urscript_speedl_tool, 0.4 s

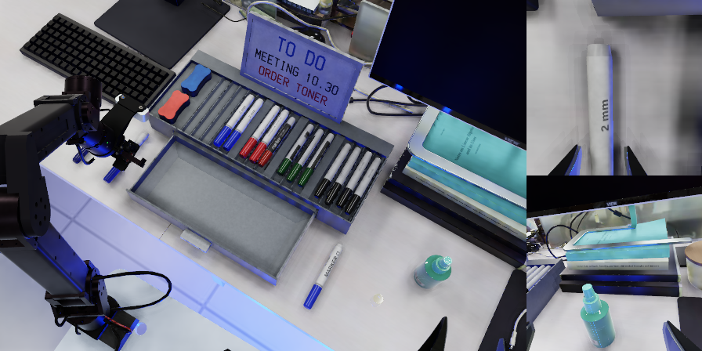R 305 702 79, 30 8 95, 94 17 -31, 88. L -291 846 456, 14 97 22, 85 0 -53, 29. Camera 867, 0 90 43, 100 0 0

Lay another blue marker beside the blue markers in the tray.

speedl(in_tool([0.000, 0.000, 0.000, 0.00, 0.00, 0.00]), a=5) # right
rq_move(0) # right
speedl(in_tool([0.000, 0.001, 0.009, 0.01, 0.00, 0.01]), a=5) # left
rq_move(246) # left
